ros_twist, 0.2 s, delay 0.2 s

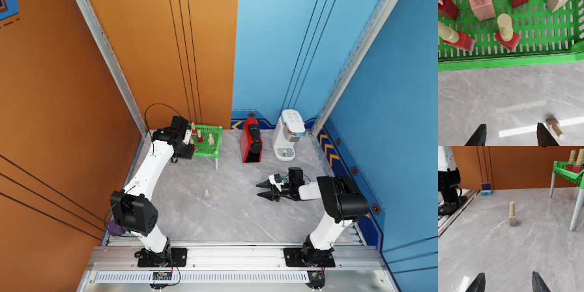R 264 -121 97, 1 100 -8, 100 -1 -3, 43. L 381 223 227, 42 -6 -91, -19 -98 -2, 46. Camera -124 66 892, 64 0 -77, 0 -100 -1

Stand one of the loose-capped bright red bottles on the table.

right_twist: {linear: {x: 0.000, y: 0.000, z: 0.000}, angular: {x: 0.00, y: 0.00, z: 0.00}}
right_gripper: {position: 0.042}
left_twist: {linear: {x: 0.161, y: 0.129, z: -0.012}, angular: {x: -0.03, y: 0.03, z: -0.21}}
left_gripper: {position: 0.046}
